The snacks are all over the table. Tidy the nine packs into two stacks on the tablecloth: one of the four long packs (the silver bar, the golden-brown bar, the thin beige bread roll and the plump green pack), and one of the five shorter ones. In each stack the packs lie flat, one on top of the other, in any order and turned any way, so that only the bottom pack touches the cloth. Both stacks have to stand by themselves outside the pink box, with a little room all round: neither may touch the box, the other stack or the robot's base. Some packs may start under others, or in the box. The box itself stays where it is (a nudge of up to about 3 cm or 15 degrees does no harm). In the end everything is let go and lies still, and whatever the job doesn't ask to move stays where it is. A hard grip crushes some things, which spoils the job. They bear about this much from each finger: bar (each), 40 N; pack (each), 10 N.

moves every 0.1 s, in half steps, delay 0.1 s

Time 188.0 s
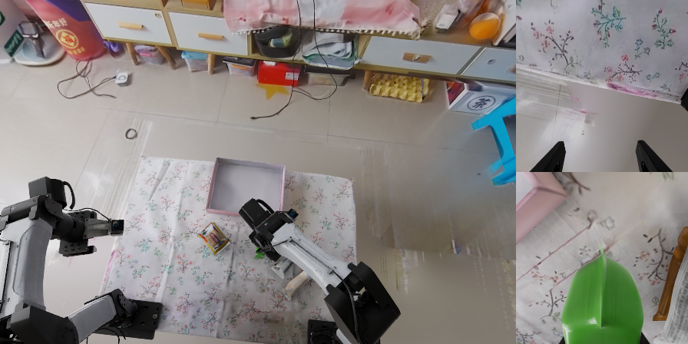C565 R508722293497600503575504434036 L388701291500600499516499401062

R461510492491504491500
R473514489489506491500
R473510493491506493500
R474508495493504493500
R479508494493504493500
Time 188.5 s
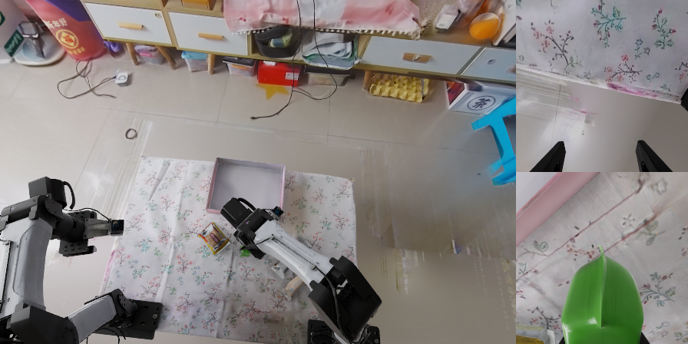C565 R500722293497600503575504434036 L388701291500600499516499401062

R489510493493504493500
R495514491493504493500
R495518491493504493500
R493522493493502493500
R489524495495502493500
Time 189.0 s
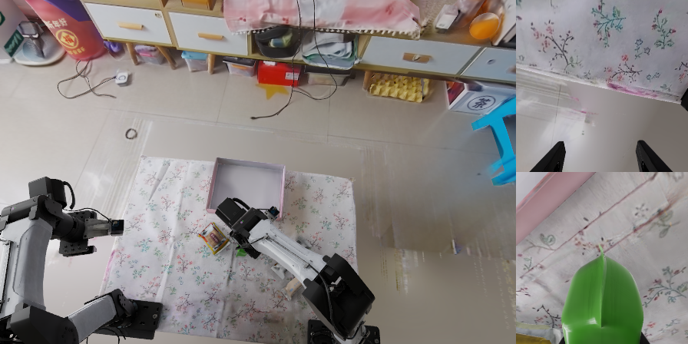C565 R496723294498600502574503433036 L388701291500600499516499401062

R491518495494502495500
R492512497
R494508499
R494508499
R494508499
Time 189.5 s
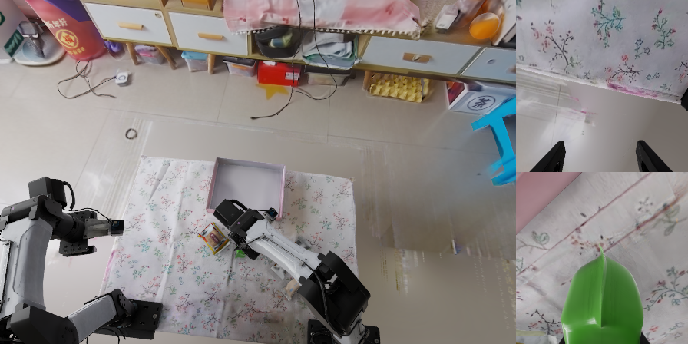C565 R496724293499600501574501433036 L388701291500600499516499401062

R496506498
R501504494
R503502494
R503500494
R502500496
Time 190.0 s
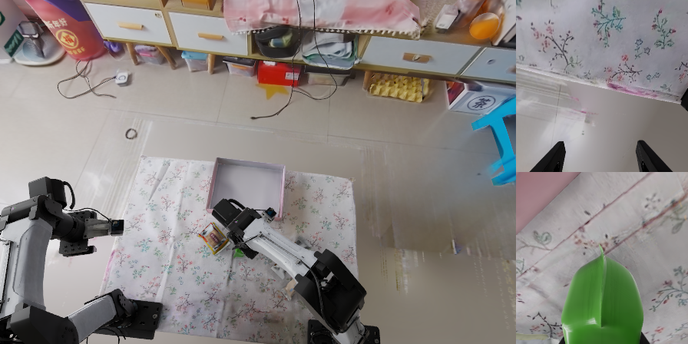C565 R495725293500600500574500432036 L388701291500600499516499401062

hold
hold
hold
hold
R500500500500500500515
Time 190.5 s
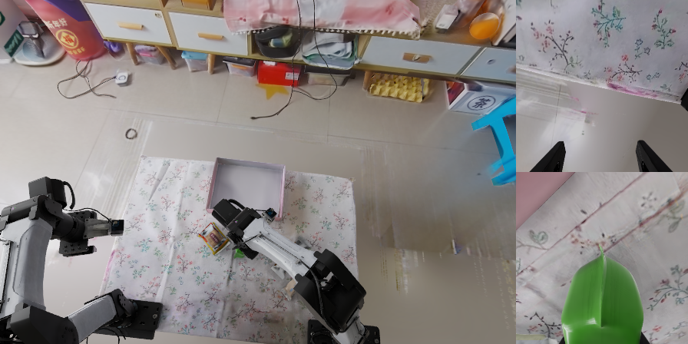C565 R495725293500600499574499432036 L388701291500600499516499401062

R500500500500500500515
R500492500500500500534
R500486500500500500526
R504478496502500500514
R509472493
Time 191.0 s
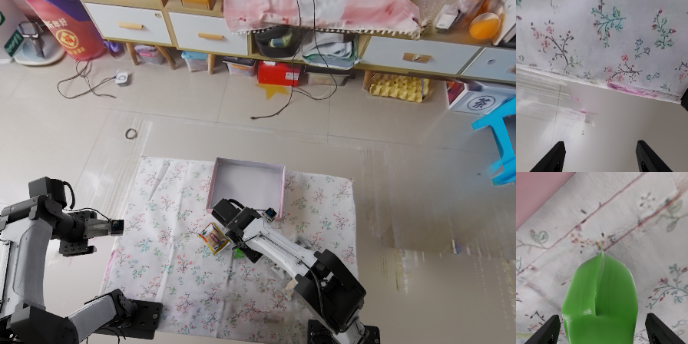C565 R495725293500600499574499432075 L388701291500600499516499401062

R518470484
R525466479
R531462475
R533464474
R524474481
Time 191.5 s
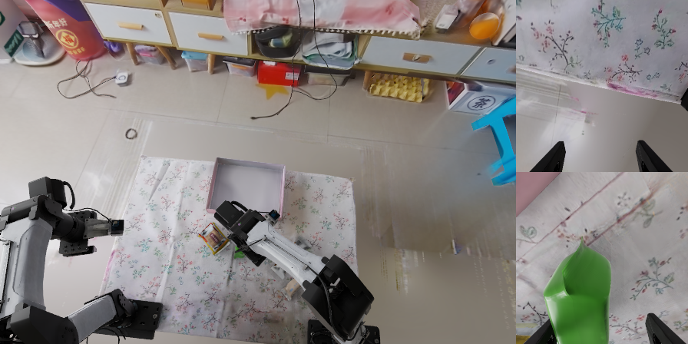C565 R498722290501600499574498433076 L388701291500600499516499401062

R524480481
R522484482
R524482481
R518482486
R518482486
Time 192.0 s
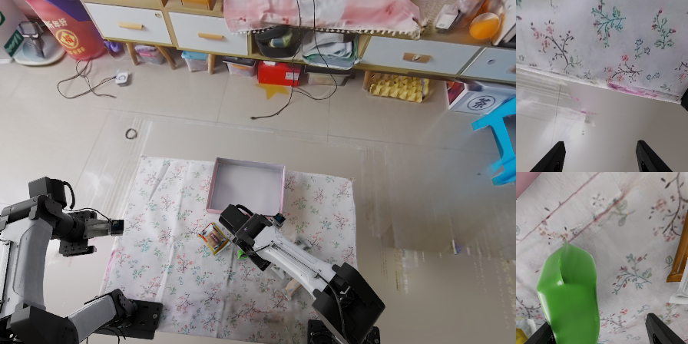C565 R501719287501600499574498432076 L388701291500600499516499401062

R520486484
R522486482
R520486484
R515488490
R511490493
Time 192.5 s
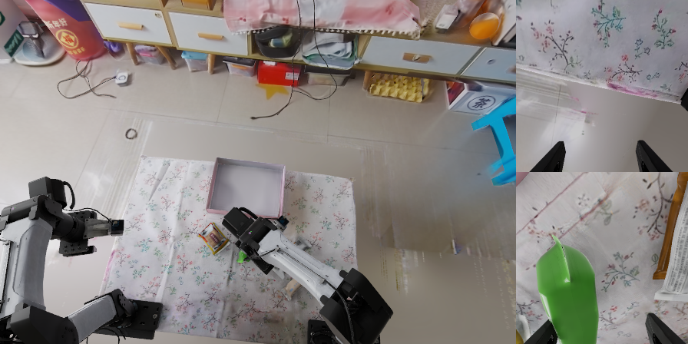C565 R503718285501600499574499432076 L388701291500600499516499401062

R509490495
R509490495
R509490495
R509490495
R506490497
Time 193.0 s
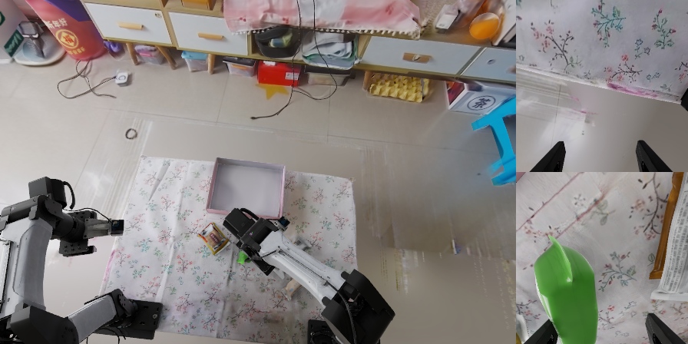C565 R504718284501600499574499432076 L388701291500600499516499401062

R502494500
hold
hold
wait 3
R506500497
R511500491
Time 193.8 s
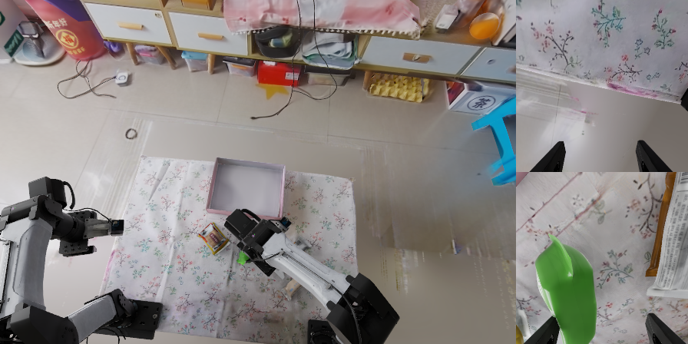C565 R505717284500600500574500432076 L388701291500600499516499401062

R509498493
R509496495
R507496495
R509498495
R507496495
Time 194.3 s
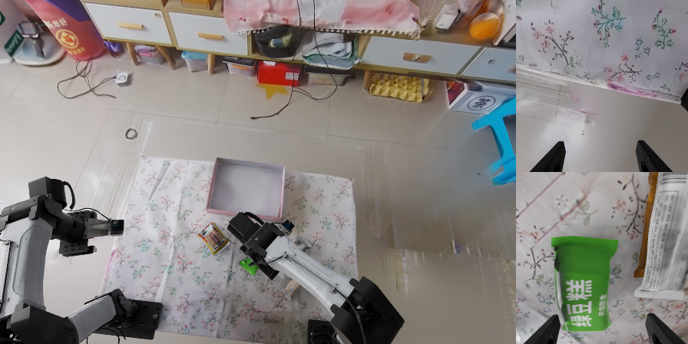C565 R507717282501600499574498432076 L388701291500600499516499401062

R504496496
R502496498
R498498502
R495498506
R495498506
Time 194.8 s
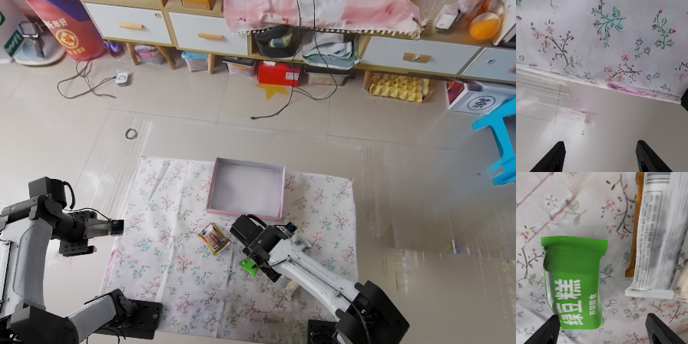C565 R509717280501600499574498432076 L388701291500600499516499401062

R495498506
R495498506
R497498506
R498498504
hold
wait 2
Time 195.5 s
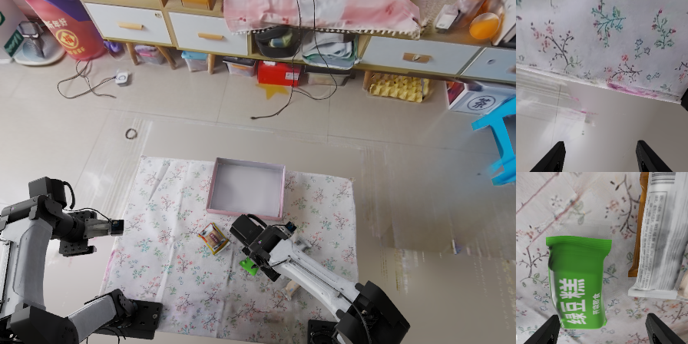C565 R508717281500600500574500432076 L388701291500600499516499401062

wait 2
R497500506498500500492
R493500509498502500492
R490500513498502500495
R484500514
R484502516
R486508515
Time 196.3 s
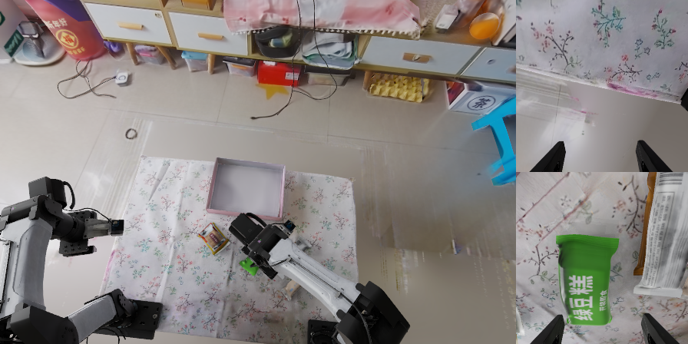C565 R507716282499600501574502432068 L388701291500600499516499401062

R488510515
R488510515496504498500
R490510513496504498500
R493514511496504498500
R493518511
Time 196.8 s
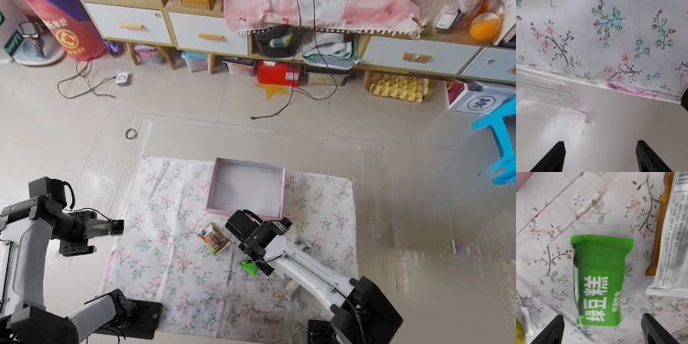C565 R505716284499600501573502432068 L388701291500600499516499401062

R493522511
R493524511
R493524511
R495528509
R497532506
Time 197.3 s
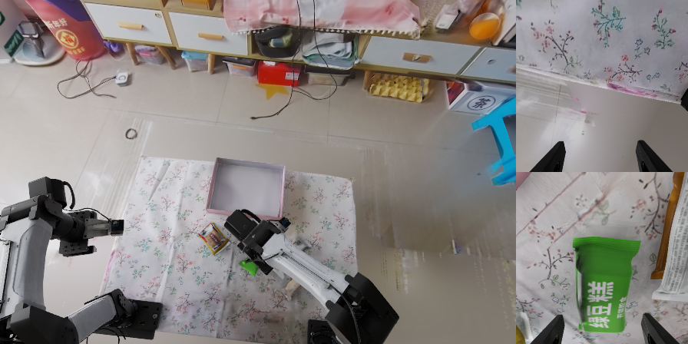C565 R504718285499600501573502432068 L388701291500600499516499401062

R502534504496502496500
R504536500494502495500
R504536500494502495500
R504536500494502495500
R504536500494502495500
